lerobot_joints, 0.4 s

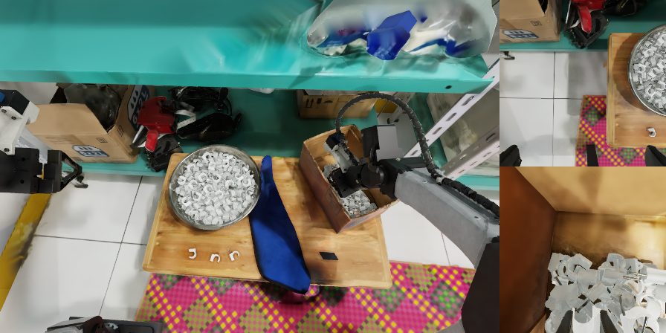R joints 8 105 67 -28 -16 -20, 404 -208 47, 35 32 -88, 53 -84 -10, 21. L joints 12 78 97 -83 6 10, 280 349 294, 46 -1 -89, -1 -100 1, 93. Camera 97 -21 686, 46 5 -89, 6 -100 -3
{"right_j1.pos": 7.9, "right_j2.pos": 105.3, "right_j3.pos": 67.1, "right_j4.pos": -27.9, "right_j5.pos": -15.8, "right_j6.pos": -19.9, "right_grip.pos": 23, "left_j1.pos": 11.9, "left_j2.pos": 77.7, "left_j3.pos": 97.2, "left_j4.pos": -82.8, "left_j5.pos": 6.2, "left_j6.pos": 10.4, "left_grip.pos": 100}

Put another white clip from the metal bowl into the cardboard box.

{"right_j1.pos": 7.9, "right_j2.pos": 105.7, "right_j3.pos": 67.6, "right_j4.pos": -27.4, "right_j5.pos": -17.5, "right_j6.pos": -20.3, "right_grip.pos": 11, "left_j1.pos": 11.9, "left_j2.pos": 77.7, "left_j3.pos": 97.2, "left_j4.pos": -82.8, "left_j5.pos": 6.2, "left_j6.pos": 10.4, "left_grip.pos": 100}
